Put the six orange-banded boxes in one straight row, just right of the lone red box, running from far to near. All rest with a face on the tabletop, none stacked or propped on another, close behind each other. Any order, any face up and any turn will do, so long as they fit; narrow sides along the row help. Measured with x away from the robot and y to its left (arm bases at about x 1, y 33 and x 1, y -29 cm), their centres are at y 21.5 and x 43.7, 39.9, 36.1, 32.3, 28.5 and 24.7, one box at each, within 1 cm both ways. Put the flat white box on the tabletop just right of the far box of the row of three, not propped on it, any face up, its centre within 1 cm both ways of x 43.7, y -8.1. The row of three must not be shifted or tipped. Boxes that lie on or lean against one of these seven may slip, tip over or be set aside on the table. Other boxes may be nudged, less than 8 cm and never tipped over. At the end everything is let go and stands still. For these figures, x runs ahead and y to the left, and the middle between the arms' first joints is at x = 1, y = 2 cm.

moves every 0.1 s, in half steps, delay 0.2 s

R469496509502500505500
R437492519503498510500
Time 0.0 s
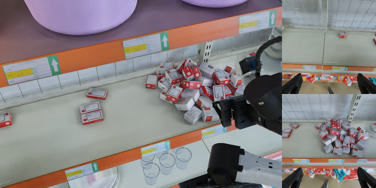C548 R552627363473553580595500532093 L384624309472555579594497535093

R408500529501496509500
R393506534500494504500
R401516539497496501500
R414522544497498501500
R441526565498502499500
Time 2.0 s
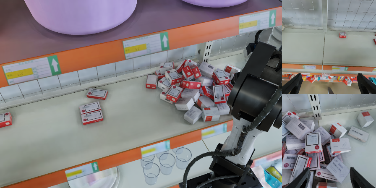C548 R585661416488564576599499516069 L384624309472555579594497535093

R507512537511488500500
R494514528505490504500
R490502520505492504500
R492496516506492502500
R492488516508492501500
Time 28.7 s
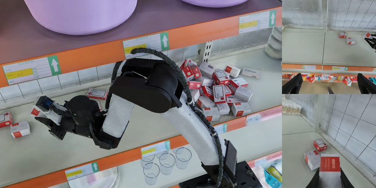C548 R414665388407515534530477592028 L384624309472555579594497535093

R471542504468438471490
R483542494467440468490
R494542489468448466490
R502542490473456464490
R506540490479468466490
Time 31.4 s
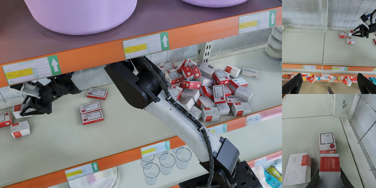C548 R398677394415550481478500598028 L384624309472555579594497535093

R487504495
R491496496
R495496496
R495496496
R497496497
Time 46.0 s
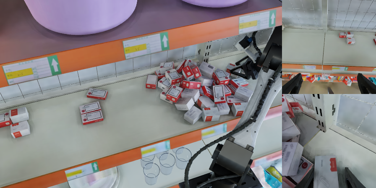C548 R586678449435558549560500580051 L384624309472555579594497535093

R500498500500500500473
R500498500500500500487
R503498499500500500490
R500498500501500498490
R500498500501498498490
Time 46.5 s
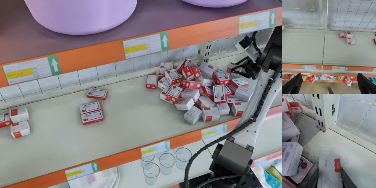C548 R586678449435557549560500580035 L384624309472555579594497535093

R510478502510500506490
R520460503523500513490
R515456501525500518490
R511460498524500522490
R506462500524500520490
R500464504526498521490
R502446505530498518490
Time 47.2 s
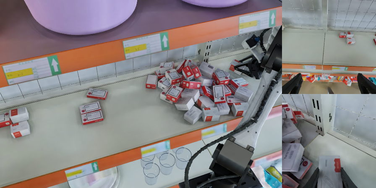C548 R588673449431546556562497579035 L384624309472555579594497535093

R505428504533500515490
R504432500532500517490
R501434496530500518490
R508442495529502524490
R514454492527502530490
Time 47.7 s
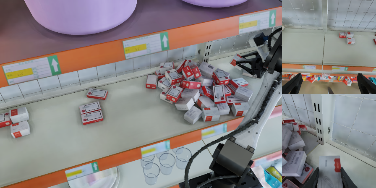C548 R589667448427530561563496578035 L384624309472555579594497535093

R534446483524508533490
R551440474521512536490
R552426460513516528490
R545412449507518520490
R518424436496514511490
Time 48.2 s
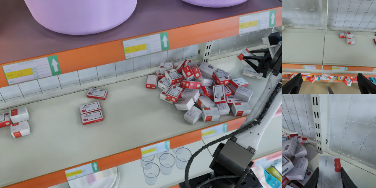C548 R596658445427510568568498573035 L384624309472555579594497535093

R496428428489510502490
R458438413481506495490
R429456400475502488490
R389476393468496483490
R369486400467490479490
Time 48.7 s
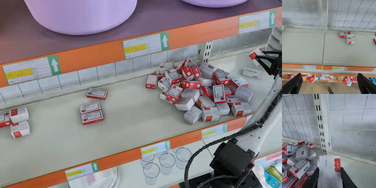C548 R593648429432512573574509567035 L384624309472555579594497535093

R361498406469486475490
R360508414469484475490
R357514426474482473490
R359518433478482472490
R356518447485480473490
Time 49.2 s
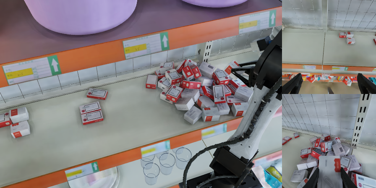C548 R564645408429532563569514571035 L384624309472555579594497535093

R358518458491478473490
R355516470500476477490
R352514479508474479490
R351508486517474485490
R353500493523476490490
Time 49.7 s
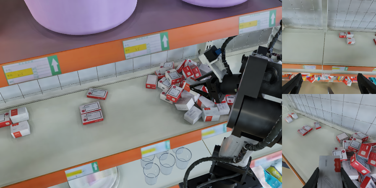C548 R528649394421545542550508586035 L384624309472555579594497535093

R350504496523478496490
R343508495522482500490
R340496488523486507490
R337480484529492513490
R332448480536498524490
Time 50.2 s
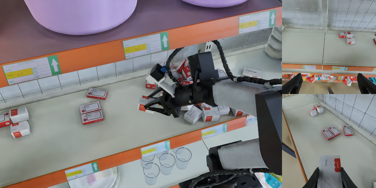C548 R494656381414548517521503598035 L384624309472555579594497535093

R324426479536502535490
R324426469531506542490
R323428464527508547490
R322430457522506554490
R319432454520504559490
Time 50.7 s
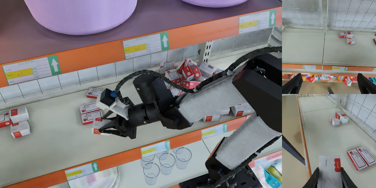C548 R461659363410543505504496600035 L384624309472555579594497535093

R327444455514500559490
R333454455510494557490
R357460481504488551490
R378464500500482545490
R406470532495474535490
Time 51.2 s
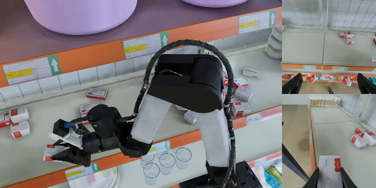C548 R430666348404528496493493600035 L384624309472555579594497535093

R425478550493466525490
R445480582496468516490
R458486593497468507490
R469492580501476496490
R473500565505482491490
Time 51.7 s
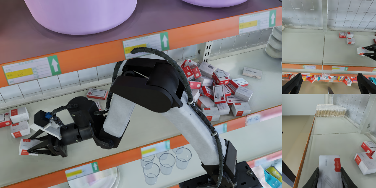C548 R415666361404518479478499598035 L384624309472555579594497535093

R482524530505490482490
R483544504504496478490
R486540492503498482490
R482524491506500490490
R478504496509500499490
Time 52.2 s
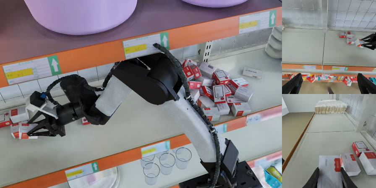C548 R413669369408527472472504596035 L384624309472555579594497535093

R478492502511502504490
R480488507510504506490
R481488510510504508490
R481486510512504509490
R479486509512504509490
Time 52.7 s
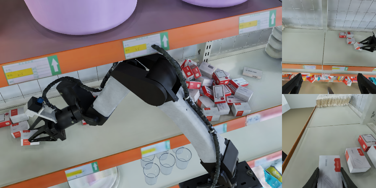C548 R413672367410531471471506595035 L384624309472555579594497535093

R482488508510502508490
R487490506508502507490
R494494504504502506490
R497496503
hold
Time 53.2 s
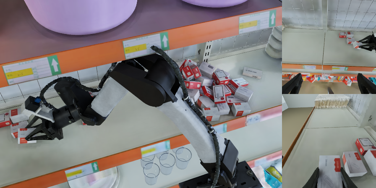C548 R411670369408530473472501596035 L384624309472555579594497535093

hold
hold
hold
hold
R503502499
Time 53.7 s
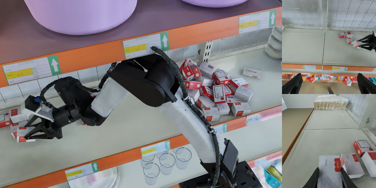C548 R410670369408529474473500596035 L384624309472555579594497535093

hold
R503502497
R503502497
R500514496501500492490
R495524496501500485490
R490530494503500480490
R484528498506500479490
R485528499506500479490
R487530499507500477490
R489532500507500477490
R489532500507500477490
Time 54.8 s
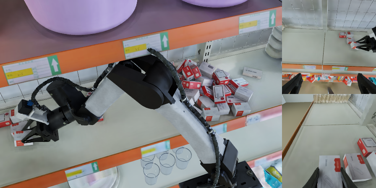C548 R407673367411538474472501596035 L384624309472555579594497535093

R490526498505500481490
R492520499506500485490
R496514500504500491490
R499510502503500493490
R500506504
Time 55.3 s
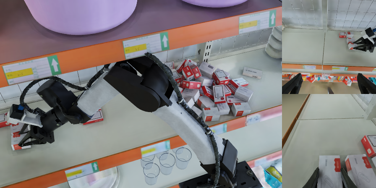C548 R405677367415546475472500596035 L384624309472555579594497535093

R500504504
R499500504
R499500504
hold
hold
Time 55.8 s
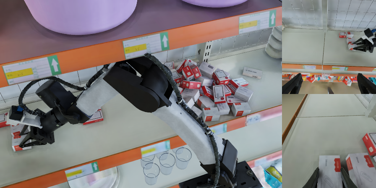C548 R405677367416548475472500596035 L384624309472555579594497535093

hold
hold
hold
hold
hold
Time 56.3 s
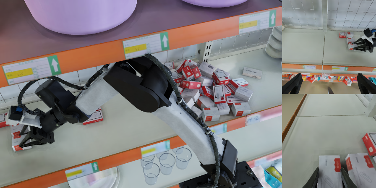C548 R405678367416549475472500596035 L384624309472555579594497535093

R499498502499500502514
R499500502500500500514
R499498502500500500510
hold
hold
R502504501
